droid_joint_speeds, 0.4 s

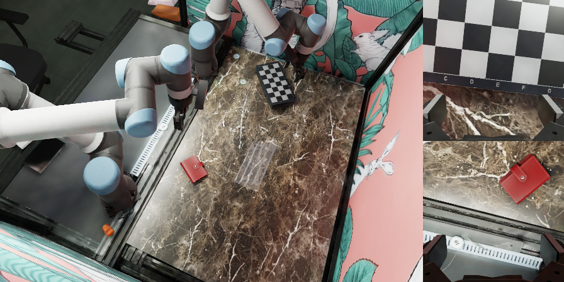R joints -204 -116 117 -90 -89 17, 167 -87 292, -2 0 -100, 31 -95 -1, 85. L joints -123 -83 126 -128 -96 131, 419 469 65, -10 -10 -99, -74 68 0, 85. Camera 488 -523 1135, -20 42 -89, 90 44 0

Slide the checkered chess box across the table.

[0.00, 0.00, 0.00, 0.00, 0.00, 0.00, 0.00, 0.06, -0.11, 0.13, -0.07, -0.02, -0.41, 0.00]
